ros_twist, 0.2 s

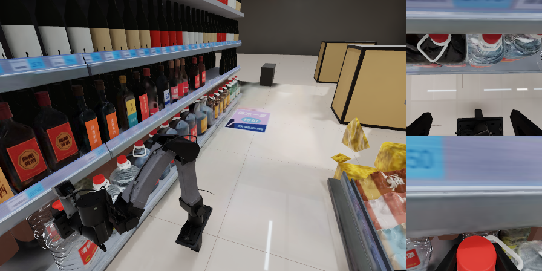R 303 -20 269, 99 -15 -1, -15 -99 4, 38. L 197 349 326, 50 -1 -87, -1 -100 0, 92. Camera -249 267 718, 32 -85 -43, -94 -35 0

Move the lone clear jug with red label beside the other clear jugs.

right_twist: {linear: {x: 0.012, y: 0.054, z: -0.017}, angular: {x: -0.01, y: 0.00, z: 0.00}}
right_gripper: {position: 0.000}
left_twist: {linear: {x: 0.000, y: 0.000, z: 0.000}, angular: {x: 0.00, y: 0.00, z: 0.00}}
left_gripper: {position: 0.092}
